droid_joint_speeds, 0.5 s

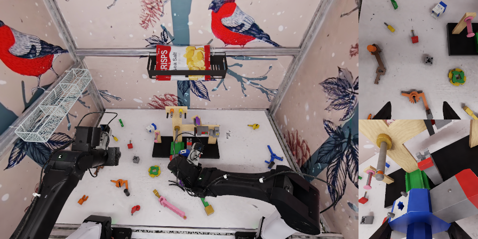R joints 63 93 53 -6 43 67, 287 -4 127, 84 15 -53, -14 -87 -47, 64. L joints -3 54 59 -58 -2 -4, 249 292 213, 60 -1 -80, 0 -100 1, 60. Camera -120 -6 802, 70 4 -72, 3 -100 -2

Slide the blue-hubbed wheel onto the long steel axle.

[0.12, 0.18, -0.13, 0.63, 0.16, -0.08, 0.44, 0.00, 0.00, 0.00, 0.00, 0.00, 0.00, 0.36]
